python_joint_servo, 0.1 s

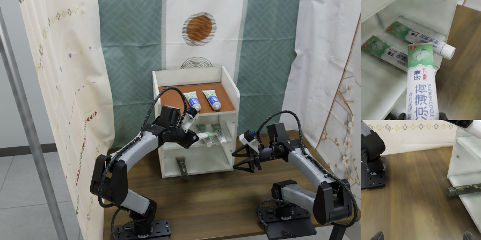R joints 9 29 28 -43 -62 -39, 121 -101 200, 20 93 -32, 98 -21 -2, 71. L joints -38 55 51 -28 14 9, 224 42 253, 50 -70 -52, -82 -58 0, 28. Camera -862 248 1061, 83 -12 -55, -15 -99 -1
right.servo_j([0.154, 0.508, 0.490, -0.742, -1.087, -0.681])
right.gripper.move(0.071)
left.servo_j([-0.672, 0.957, 0.889, -0.497, 0.240, 0.156])
left.gripper.move(0.028)

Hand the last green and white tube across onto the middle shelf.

right.servo_j([0.144, 0.520, 0.536, -0.815, -1.072, -0.723])
right.gripper.move(0.070)
left.servo_j([-0.797, 1.008, 0.919, -0.349, -0.127, -0.026])
left.gripper.move(0.000)
